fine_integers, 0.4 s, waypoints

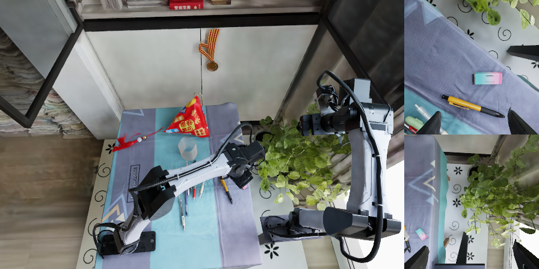R 276 -358 303, 47 1 -88, 1 -100 -1, 92. L 204 -115 93, 14 -18 -97, -82 -57 -1, 72. Camera -95 32 933, 51 -3 -86, -8 -100 -1
27624,-35795,30281,-30389,-172,-7534,9180,20406,-11465,9308,26881,-14025,3125,7155

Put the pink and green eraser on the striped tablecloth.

27624,-35794,30283,-30389,-172,-7535,9180,19739,-14652,5159,26553,-14931,2130,7112
